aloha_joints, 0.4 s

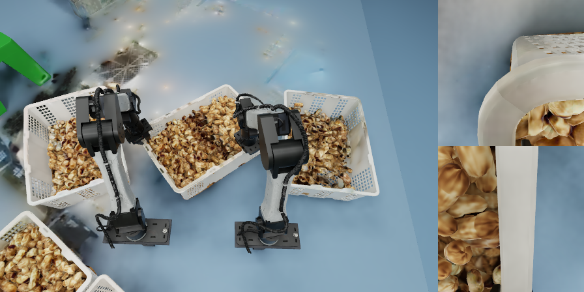R joints 11 110 62 -38 5 65, 328 -159 183, 7 -8 -99, -80 -59 -1, 14. L joints 11 124 76 -46 8 -26, 358 255 161, -3 -15 -99, 60 -79 10, 14. Camera -162 -36 1075, 49 -1 -87, 3 -100 2
[0.191, 2.157, 1.324, -0.802, 0.143, -0.449, 0.15, 0.200, 1.928, 1.079, -0.671, 0.094, 1.135, 0.15]

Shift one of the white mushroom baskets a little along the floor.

[0.145, 1.799, 0.960, -0.751, 0.105, -0.811, 0.00, 0.123, 1.993, 1.263, -0.623, 0.043, 0.787, 0.00]
